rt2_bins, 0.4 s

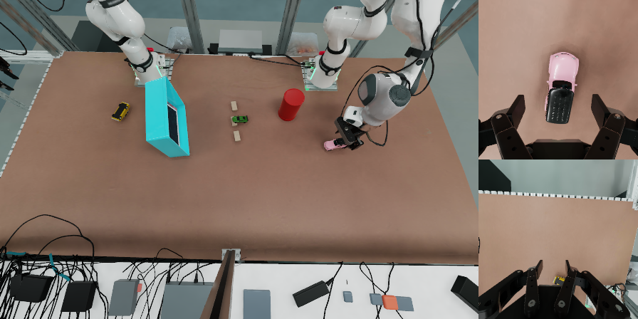R 309 -921 301, 0 0 -100, -100 -2 0, 55. L 448 535 95, -1 -1 -100, -94 -34 1, 82. Camera 840 28 931, -32 0 -95, -2 100 1

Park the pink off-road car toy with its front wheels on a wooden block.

0 128 128 128 128 128 128 99 127 131 118 127 128 124 20
